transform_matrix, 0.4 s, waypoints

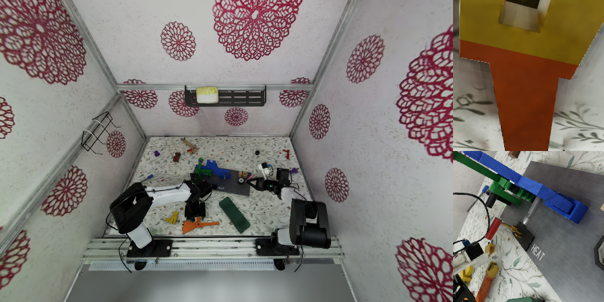R 293 -189 125, 37 87 -33, 42 -47 -78, 16. L 132 88 18, -28 -7 -96, 14 -99 3, 40. Camera -118 -61 887, 64 -1 -77, -1 -100 0
right matrix: 0.828 0.418 0.374 0.293 -0.154 -0.472 0.868 -0.189 0.540 -0.776 -0.327 0.125; gripper: 0.016
left matrix: 0.949 0.142 -0.281 0.132 0.128 -0.989 -0.070 0.088 -0.288 0.030 -0.957 0.018; gripper: 0.040

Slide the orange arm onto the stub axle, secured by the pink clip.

right matrix: 0.826 0.415 0.381 0.293 -0.156 -0.480 0.863 -0.189 0.541 -0.772 -0.332 0.125; gripper: 0.000
left matrix: 0.951 0.146 -0.274 0.132 0.132 -0.989 -0.066 0.089 -0.281 0.026 -0.959 0.014; gripper: 0.039
